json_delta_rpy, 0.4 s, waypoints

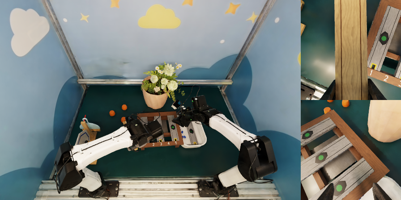R 352 -112 153, 37 60 -71, 85 -53 -1, 60. L 194 124 180, 39 18 -90, 43 -90 0, 43. Camera -125 58 890, 64 -1 -77, 0 -100 2

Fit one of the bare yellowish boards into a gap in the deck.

{"right": {"position": {"x": 0.1, "y": 0.0, "z": 0.1}, "rotation": {"roll": 0.0, "pitch": -0.1, "yaw": 0.0}, "grip": 0.66}, "left": {"position": {"x": 36.9, "y": -40.0, "z": 13.3}, "rotation": {"roll": 3.9, "pitch": 8.9, "yaw": -14.6}, "grip": 0.00}}
